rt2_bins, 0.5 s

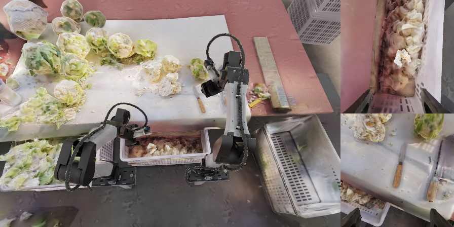R 336 -250 256, 46 16 -87, 41 -91 6, 83. L 190 107 17, 9 -46 -88, -99 -11 -4, 64. Camera -149 -40 945, 46 -2 -89, -4 -100 0

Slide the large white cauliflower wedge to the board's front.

0 148 138 111 123 123 165 42 134 147 170 127 128 160 49
